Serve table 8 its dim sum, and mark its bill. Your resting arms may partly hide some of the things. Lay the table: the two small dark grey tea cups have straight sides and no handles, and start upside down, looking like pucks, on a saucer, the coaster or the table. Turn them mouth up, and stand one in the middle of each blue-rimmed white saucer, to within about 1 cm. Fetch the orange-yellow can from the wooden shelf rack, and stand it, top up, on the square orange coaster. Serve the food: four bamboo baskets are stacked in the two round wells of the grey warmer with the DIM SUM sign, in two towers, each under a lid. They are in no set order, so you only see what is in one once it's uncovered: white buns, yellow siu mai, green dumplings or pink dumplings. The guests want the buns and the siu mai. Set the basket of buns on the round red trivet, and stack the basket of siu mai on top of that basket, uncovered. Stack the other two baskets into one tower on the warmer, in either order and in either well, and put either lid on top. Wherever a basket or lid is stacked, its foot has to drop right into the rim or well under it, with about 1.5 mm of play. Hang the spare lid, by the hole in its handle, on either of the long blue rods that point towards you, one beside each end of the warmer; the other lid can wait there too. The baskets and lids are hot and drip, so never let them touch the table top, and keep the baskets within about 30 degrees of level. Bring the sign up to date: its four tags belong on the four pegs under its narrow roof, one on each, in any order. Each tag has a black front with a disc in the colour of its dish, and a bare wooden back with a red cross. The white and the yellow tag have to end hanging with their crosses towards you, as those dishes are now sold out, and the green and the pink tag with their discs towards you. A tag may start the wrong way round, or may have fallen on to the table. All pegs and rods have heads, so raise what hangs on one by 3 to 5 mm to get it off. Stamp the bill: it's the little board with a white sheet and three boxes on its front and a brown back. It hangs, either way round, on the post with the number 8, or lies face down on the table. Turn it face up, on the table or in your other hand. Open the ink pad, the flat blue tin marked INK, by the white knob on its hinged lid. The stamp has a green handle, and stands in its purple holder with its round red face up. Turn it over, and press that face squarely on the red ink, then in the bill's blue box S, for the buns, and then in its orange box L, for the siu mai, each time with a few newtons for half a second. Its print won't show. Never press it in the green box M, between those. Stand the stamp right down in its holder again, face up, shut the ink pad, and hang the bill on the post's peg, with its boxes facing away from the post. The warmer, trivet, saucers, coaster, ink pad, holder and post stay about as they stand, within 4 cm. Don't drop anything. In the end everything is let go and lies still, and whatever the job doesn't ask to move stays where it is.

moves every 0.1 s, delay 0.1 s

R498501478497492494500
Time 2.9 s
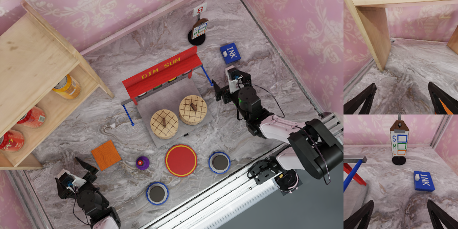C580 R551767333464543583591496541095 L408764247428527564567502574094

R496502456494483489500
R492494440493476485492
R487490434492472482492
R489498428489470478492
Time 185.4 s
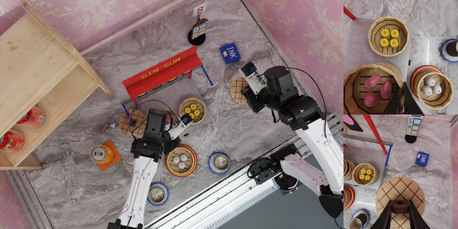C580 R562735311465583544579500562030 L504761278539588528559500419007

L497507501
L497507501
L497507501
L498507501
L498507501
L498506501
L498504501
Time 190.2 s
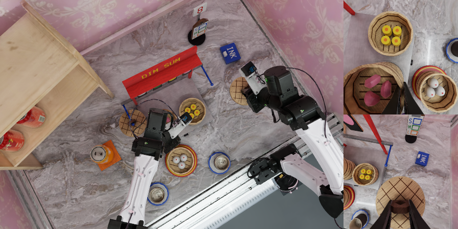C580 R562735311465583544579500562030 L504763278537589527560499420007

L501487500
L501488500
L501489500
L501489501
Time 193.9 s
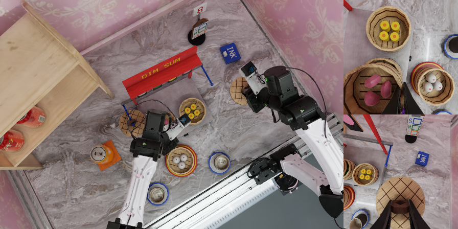C580 R562735311465583544579500562030 L502763276536590526560499420007

L496499498
L497498499
L497498499
L498498499
L498498498
L498498499
L498498499
L498498498
L498497499
L498498498
L498498498
L498498498
L498498499
L498497499
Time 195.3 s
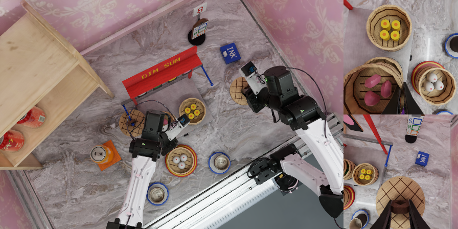C580 R562735311465583544579500562030 L501763276536590526560499420007

L498498499
L498498499
L498498499
L499498499
L499498499
L499498499
L499498499
L499498499
L499498499
L499498499
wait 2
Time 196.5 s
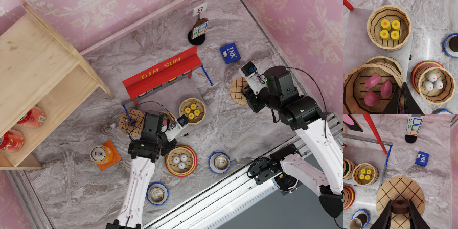C580 R562735311465583544579500562030 L501762276537589527560499420007

hold
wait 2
L499502500
L498502500501500501494
L499502500
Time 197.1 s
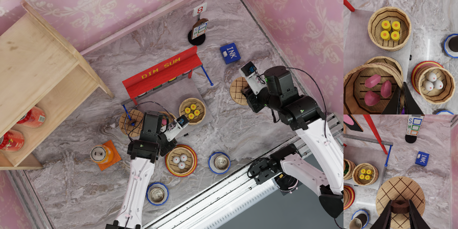C580 R562735311465583544579500562030 L501763276537589527560500420007

hold
hold
hold
hold
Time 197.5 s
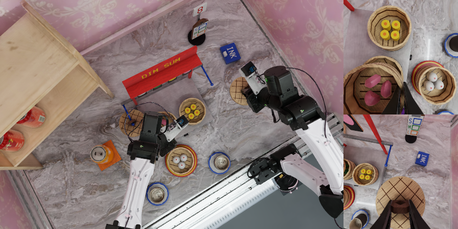C580 R562735311465583544579500562030 L501763276537589528559500420007

hold
L499501501
L498501501
hold
L499501500
hold
hold
L499501500
L499501500
L499501501
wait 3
L499504500
L499507501
L499507500
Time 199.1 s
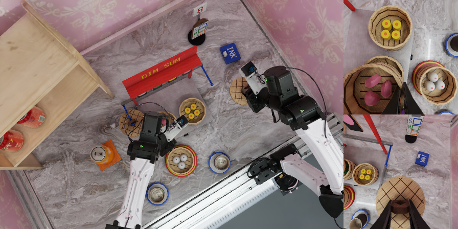C580 R562735311465583544579500562030 L501763276537589528560501420007

L500506500
L500506500
L500506500
L499506500
L499506500
L500506500
L500506500
L499506500
L499506500
L500506500
L500506500
L500506500
L500506500
L499506500
L499506500
L500506500
L499506500
L499503500
L500500500
L500497500
L499495500499500501494
L499492500
L499489500
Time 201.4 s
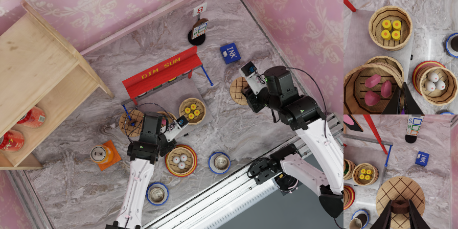C580 R562735311465583544579500562030 L500763276536589529560501420007

L500489500
L500490501
L501492500
L501492501
